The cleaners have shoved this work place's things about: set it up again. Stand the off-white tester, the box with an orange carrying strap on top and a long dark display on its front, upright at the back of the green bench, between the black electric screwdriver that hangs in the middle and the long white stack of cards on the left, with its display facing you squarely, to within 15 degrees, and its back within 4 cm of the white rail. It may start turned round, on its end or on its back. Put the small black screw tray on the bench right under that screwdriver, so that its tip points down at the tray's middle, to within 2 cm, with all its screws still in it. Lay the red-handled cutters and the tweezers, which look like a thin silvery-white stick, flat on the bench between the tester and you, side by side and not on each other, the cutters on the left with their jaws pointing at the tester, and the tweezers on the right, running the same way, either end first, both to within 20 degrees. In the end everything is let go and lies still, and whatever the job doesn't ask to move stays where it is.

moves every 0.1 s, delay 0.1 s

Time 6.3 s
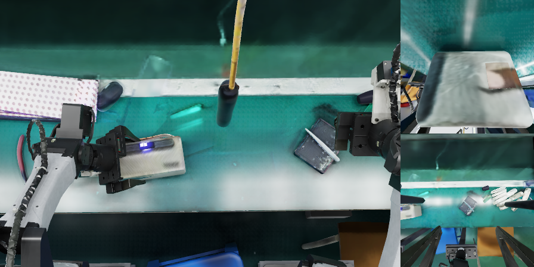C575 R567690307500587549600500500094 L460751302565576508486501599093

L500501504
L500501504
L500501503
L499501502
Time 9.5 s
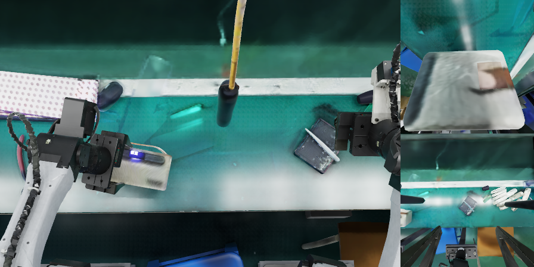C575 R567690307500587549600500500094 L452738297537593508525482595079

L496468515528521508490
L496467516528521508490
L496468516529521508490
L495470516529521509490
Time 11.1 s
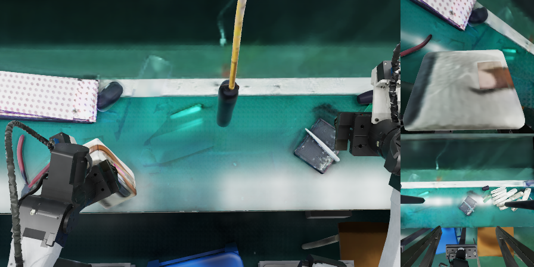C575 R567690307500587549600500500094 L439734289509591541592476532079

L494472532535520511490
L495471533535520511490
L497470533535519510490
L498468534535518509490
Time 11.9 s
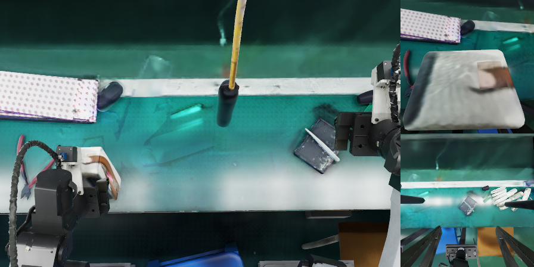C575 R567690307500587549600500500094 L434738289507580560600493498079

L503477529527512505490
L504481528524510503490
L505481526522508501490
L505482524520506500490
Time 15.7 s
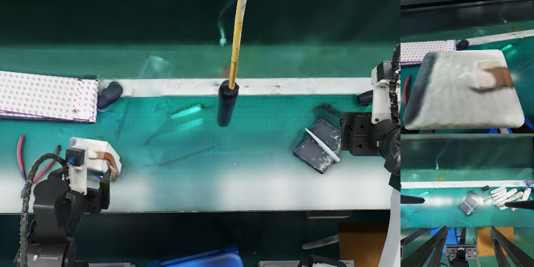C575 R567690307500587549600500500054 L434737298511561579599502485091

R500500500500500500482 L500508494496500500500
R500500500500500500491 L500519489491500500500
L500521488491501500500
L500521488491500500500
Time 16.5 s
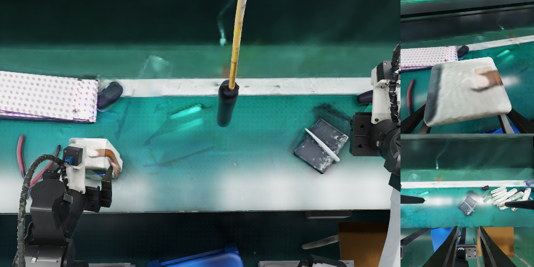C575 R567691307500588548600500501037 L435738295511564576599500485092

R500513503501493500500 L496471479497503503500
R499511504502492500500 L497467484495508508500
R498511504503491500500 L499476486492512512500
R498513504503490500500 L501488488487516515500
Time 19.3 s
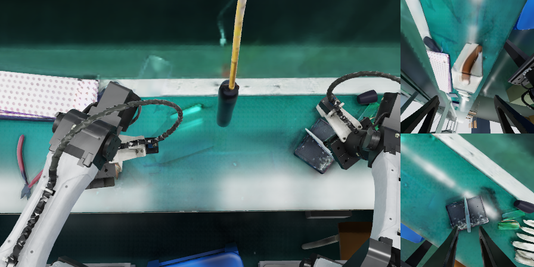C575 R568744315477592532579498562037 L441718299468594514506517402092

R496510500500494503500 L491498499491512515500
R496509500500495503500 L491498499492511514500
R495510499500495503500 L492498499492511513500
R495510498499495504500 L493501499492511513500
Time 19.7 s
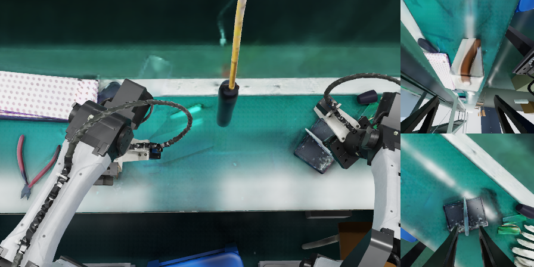C575 R568747316477592532576497565037 L440719300460591512495511401092

R495510498499495504500 L493502499492510512500
R495509498499495504500 L493502499493509511500
R495506498500496503500 L493501497494507509500
R494504497500497503500 L493499496495505508500
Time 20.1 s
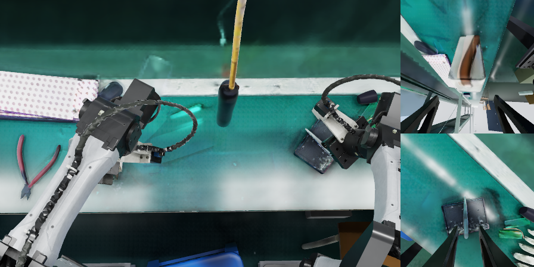C575 R568749316476592531573497568037 L440720301456589511488507401092

R494503497499498504500 L493499496496504507500
R494502496499499504500 L494499495496503506500
R495502497499499504500 L494499495495503506500
R494502497499499504500 L494500495495503506500
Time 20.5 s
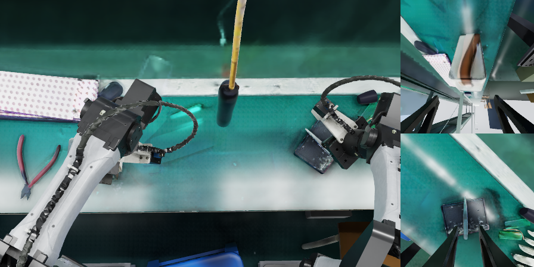C575 R568749316475592531573497568037 L440720301455588512487506401092

R495502497499499504500 L494500495496503505500
R496502496499499503500 L496499496497502504500
R498502496 L497499497
R499501497 L498500498
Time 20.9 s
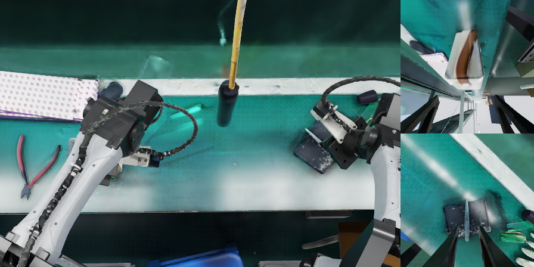C575 R567749316472591531572498569037 L438720300451587510484502401092

hold
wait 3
R499505501 L499507501500497499500
R498509502 L498514502500495499500
R497513502 L497522503501492499500
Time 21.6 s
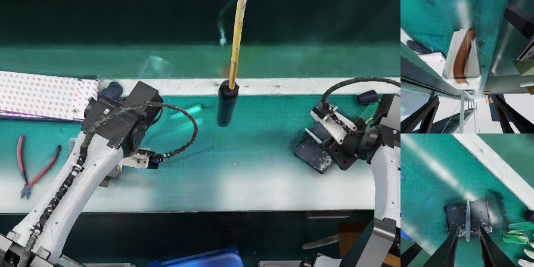C575 R566751315471591529572500569037 L438721299450586508484500401092

R498515504 L498527506502490498500
R500513506 L498529507503491498500
R500511507 L499527507504493497500
R500509506 L501523506505495496500
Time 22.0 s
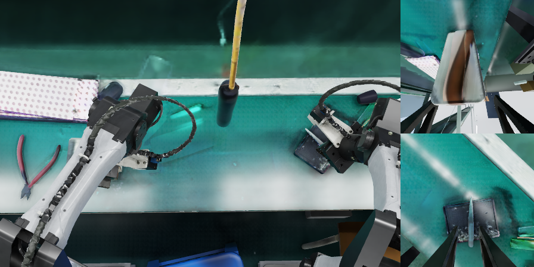C575 R566756315471591528572502569037 L436730299448585503489497401092

R500507506 L502518507505496496500
R500506506 L502515508505496496500
R500505506 L502513507505496496500
R500505505 L501513506504497497500
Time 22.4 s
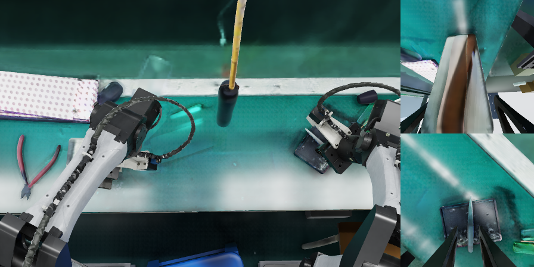C575 R566758315471591529572501569037 L436734299448586504491499400092

R499503505 L502509505503497497500
R499504504 L502509505503497497500
R499504504 L501509505503497497500
R499505504 L500511503502497498500
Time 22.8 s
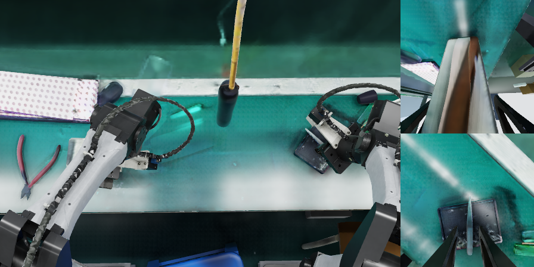C575 R566759315471591529572501569037 L436737300449586504491500400092

R499504504 L501509503502497498500
R499502504 L502506504502498498500
R499501504 L502503504503498497500
R499501504 L502502503503498497500
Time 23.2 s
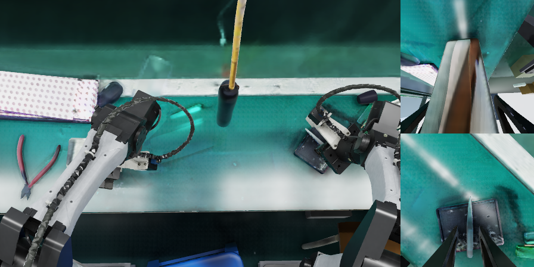C575 R566760315471591529572501569037 L435738300449586504491499400092

R499500504 L501502503502498498500
R499500503 L501501503502498498500
R499501502 L501501502502498498500
L501501501502498498500
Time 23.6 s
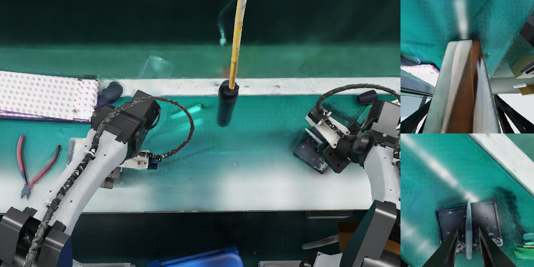C575 R566759316471591530572500569037 L435739301449586505492500400092

hold
hold
hold
hold
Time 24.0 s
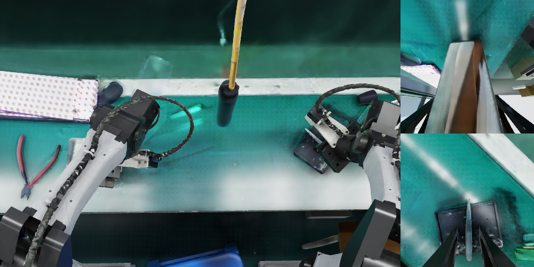C575 R566760316472591530572500569037 L436739301450586505493501400092

R501500499500499499472 L500499500500500500460
R501500499500499499472 L500498500500500500460
R501500499500499499486 L500498500500500500460
L500498500500500500460
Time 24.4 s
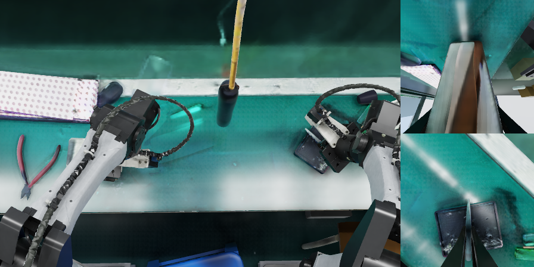C575 R566760316472591530572500569011 L436739301450587505493501400066

L500498500500500500460
L500498500500500500460
hold
hold
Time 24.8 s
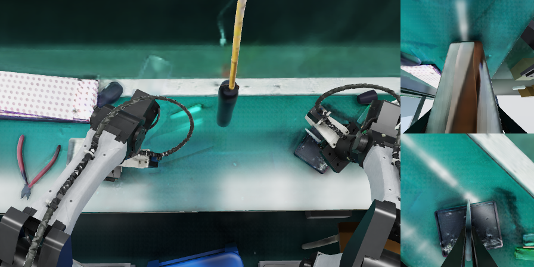C575 R566760316472591530572499569011 L436739301450587505493501400066

hold
hold
hold
hold
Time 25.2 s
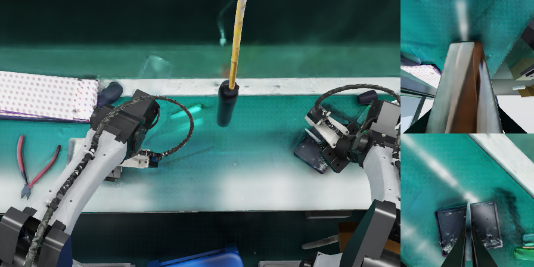C575 R566760316472591530572499570011 L436739301450587504493501400066

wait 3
R500492499 L499489500
R500485499 L499480500
R498477500502502500500 L499471501501501500490
R496471501503504500500 L497466502502501499490
R489467501507506500500 L498469503501501495490
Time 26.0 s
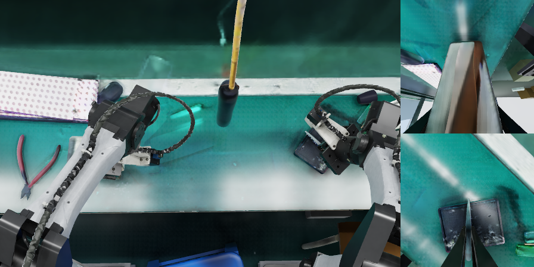C575 R566757314473592529572499569011 L438734301454589504495501400066

R482468499508508501500 L499474504500501492490
R474473493508510502500 L502480506499502488490
R469481488507512504500 L506484508499503486490
R465486488506513504500 L510487511500503482490
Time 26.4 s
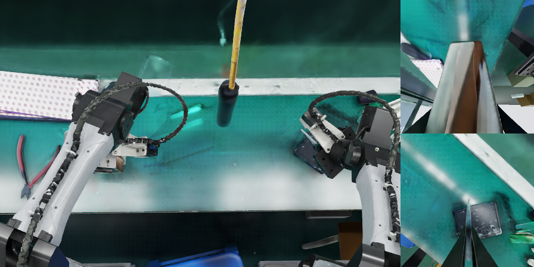C575 R558749310475589537575495565011 L438728303465594502498501400066

R464487491507514504500 L514488514501504480490
R463487495507515504500 L518491517501504478490
R463488496507516504500 L521493520501504477490
R475489502506515503500 L519496518501504481490
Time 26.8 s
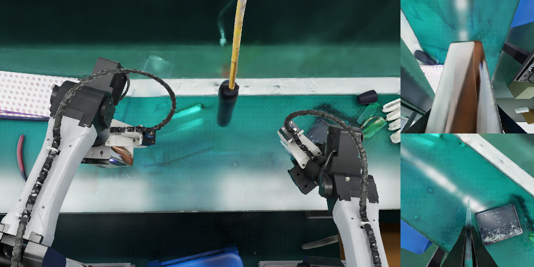C575 R544748303476588541580494560011 L440724307484599502500502400066

R475490503506516503500 L521501520501504480490
R473491503506516504500 L524505522500504478490
R476491503506513504500 L522504522501504481490
R474490504506515504500 L524504526503504479490
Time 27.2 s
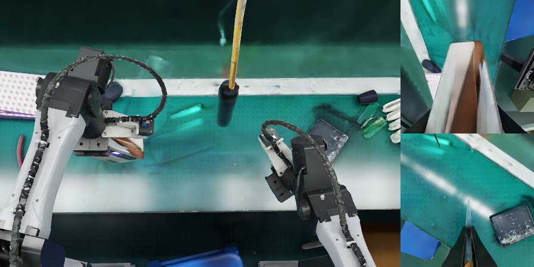C575 R534748299478588543583494555011 L443725310501600499501499400066

R470490506506516504500 L527505528504504476490
R473490507506514504500 L524504525505503478490
R471491508506515505500 L526506528505503476490
R469490511506517506500 L529507529505503474490
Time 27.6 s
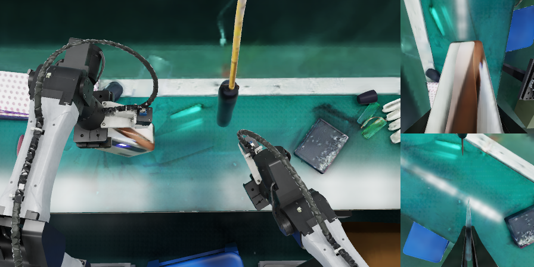C575 R526748296482588545587493548011 L446727314516599499502499400066

R471489512506514506500 L527506526505504477490
R466485515507515507500 L528508527505504475490
R461482519507516508500 L530508527505503472490
R464482518507513507500 L527506524505503475490
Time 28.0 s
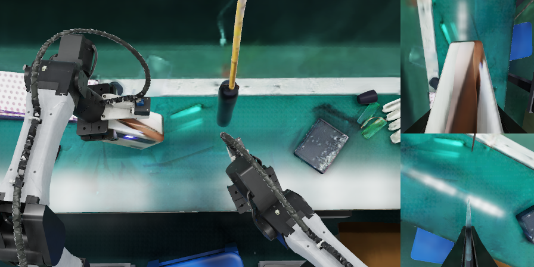C575 R517750294487589544591493542011 L450730319532595499502499400066

R462485518506514508500 L528509523505503473490
R460487518506516508500 L530511522505503470490
R464487516505513507500 L528509518504503473490
R462489517504513507500 L528509520504503472490
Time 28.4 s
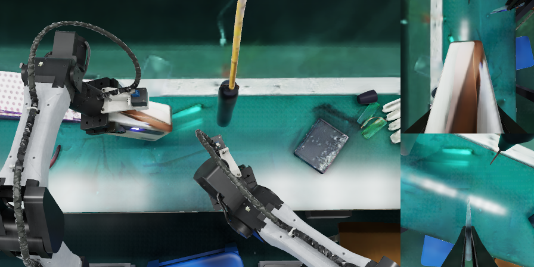C575 R506751295489589545594494535011 L453734323548588500503498400066

R460490518504515507500 L529508521505503470490
R455494519502515506500 L529508520505502467490
R455498518500515506500 L528509519505502466490
R464500518499516505500 L526506517505502467490
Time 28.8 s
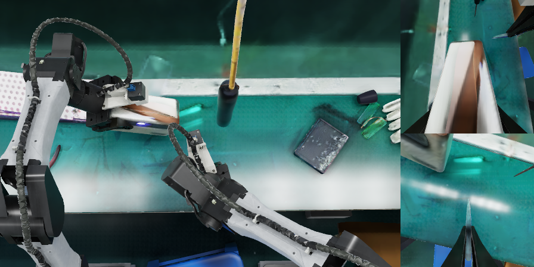C575 R493752297492589545597496525011 L456740327562578500504496400066

R469502517499515505500 L526502516506502467490
R475505514498514504500 L525499514506502468490
R478508512498513503500 L523498512506502469490
R484510510499510503500 L521502510506501473490
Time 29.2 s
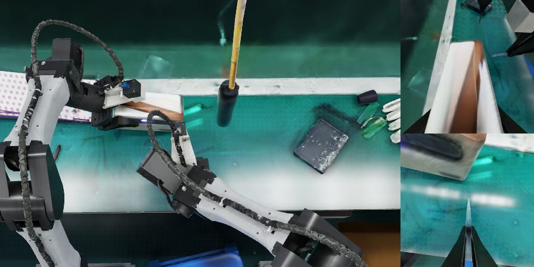C575 R486755300496591541599498514011 L458746330574567500504496400066

R488509508500507503500 L519503508506501476490
R491506507501505503500 L517502506506501479490
R490504507502504504500 L516499506506501481490
R489503508502504504500 L514497506506501483490
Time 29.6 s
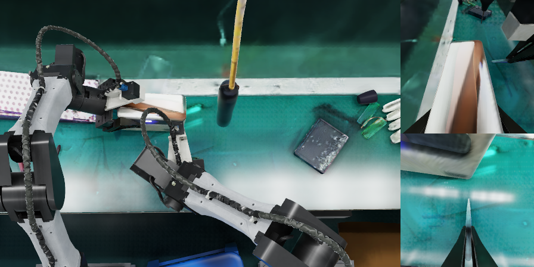C575 R485760300499592539600497509011 L460750331579561501503497400066

R489503508502503505500 L513498505505501484490
R489503507502503504500 L513500504504501485490
R489503507502502505500 L512502503503501486490
R490504507502502504500 L511504502503501487490
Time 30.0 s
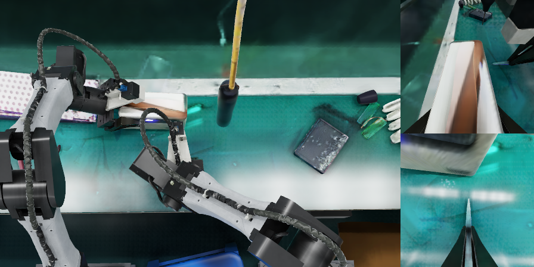C575 R485761301499592539600497508010 L460751332581559502503499400066

R491504506502502504500 L510504501503501488490
R492503505502502504500 L510503500503501488490
R493502505502502503500 L509502500502501489490
R494501504502502503500 L509502500502501490490
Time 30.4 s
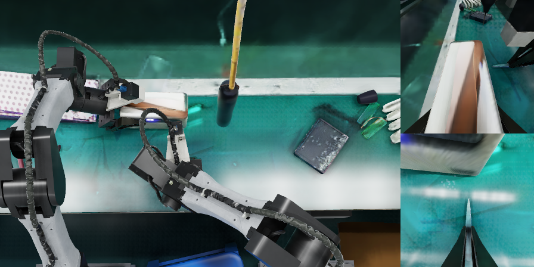C575 R484762301498592540600498508010 L461752332582557503503500400066

R495501504501502503500 L509501500501501490490
R495501504501502503500 L509501500501501490490
R496501503 L508500499501501491490
R497501502 L507499499501500493490
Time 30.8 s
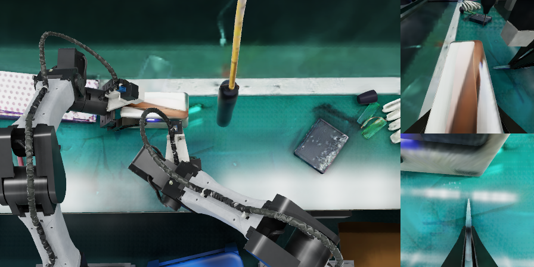C575 R483762302497591540600500507010 L461753333585553503503501400066

R498500501 L505497499501500495490
L504496500500500497490
L503495500
L503495500
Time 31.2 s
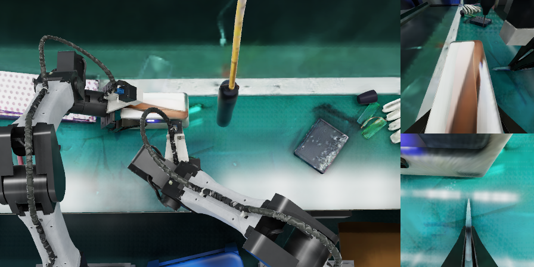C575 R482762302497591541600501506010 L462753332586551503503501400066

L503496500
L503496500
L503496500
L503496500
L502496501
L500496501
L499496502
L499497502
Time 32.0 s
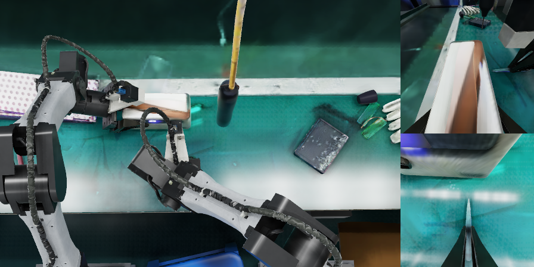C575 R482762302497591541600501506010 L463753332586550503503501400066

L499497501
L499497501
L499498501
R500500501500500500540 L500498501501500500528
R500500501500500500540 L500498502501500500528
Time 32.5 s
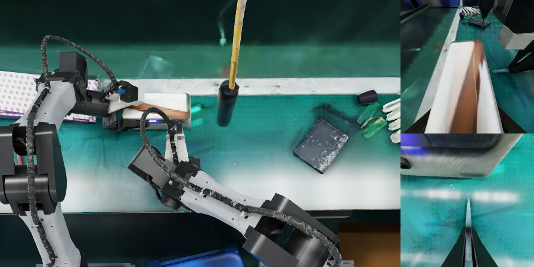C575 R482762302497591541600501506028 L463753332587549503503501400068

R500500501500500500540 L500499502501500500524
R500500500500500500540 L495509499500500506500
R500499500500500500535 L494514496499500508500
R500500500500500500516 L494514496499501508500
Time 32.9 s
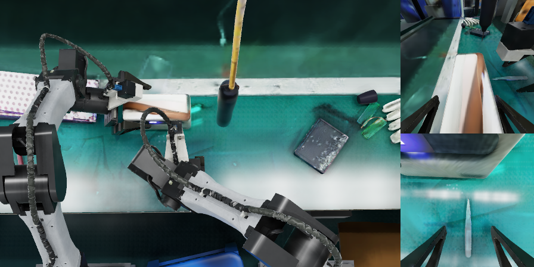C575 R482762302497591541600501506090 L464749333590543504503502400092

L494514496499501508500
L494513496499501508500
L495512497499500507500
L496509497499500505500
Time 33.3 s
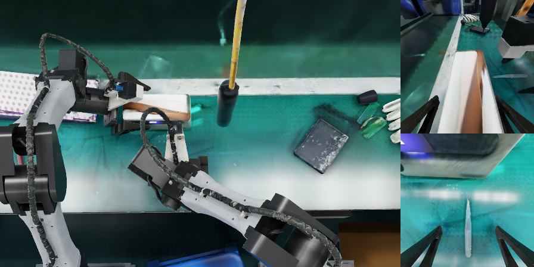C575 R482762302497591541600501506093 L463751333588547503503501400092

R500492499 L492500498500500504500
R500485498 L487490501
R503476493499502500500 L479479501500499502500
R505467489499504501500 L472468503501497502500
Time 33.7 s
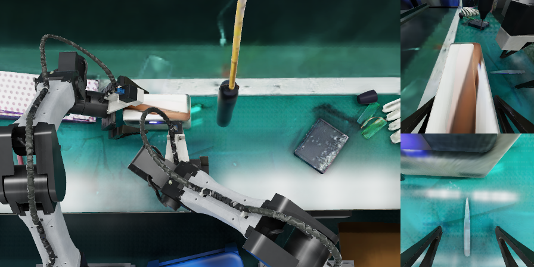C575 R483762301498592539600499506093 L461752331586550502503498400092

R513463480498508503500 L471467502499492504500
R520464472497511504500 L473469497497488507500
R518474475497510503500 L483479496496490506500
R528485473495510501500 L483486494493488506500
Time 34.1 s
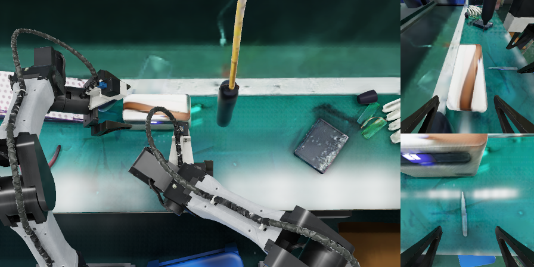C575 R486751297497592539600504498093 L452742331583555510512500401092

R536493471492511500500 L480491495492486506500
R538494471492511500500 L478493494492485506500
R541490477492512501500 L475489495493484507500
R544490483492512502500 L474487496494483508500
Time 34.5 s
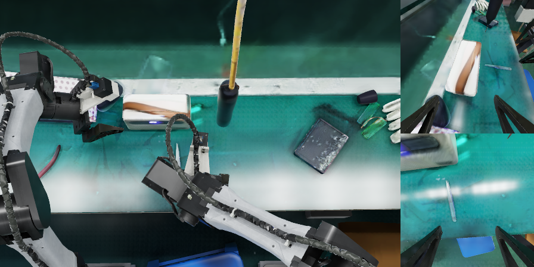C575 R495750289500594533599504489093 L446740328577562515525492403092

R545493487492512501500 L475489495494484507500
R548495490492511501500 L473491492494484507500
R547496491491510501500 L472492490494484508500
R545496493491508501500 L473494489494485507500
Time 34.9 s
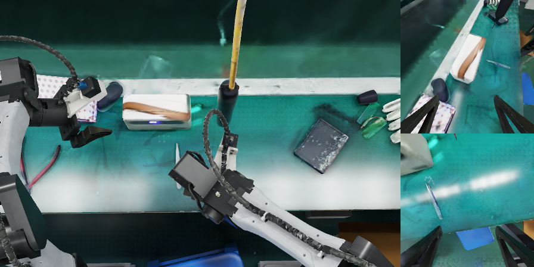C575 R508748288501596526597505475093 L439736325569569522540490409092

R544496497491506501500 L472493487493484507500
R543497500490505501500 L470495484492484507500
R541498502491504501500 L472496483492484507500
R540498504490503501500 L471498481492484508500
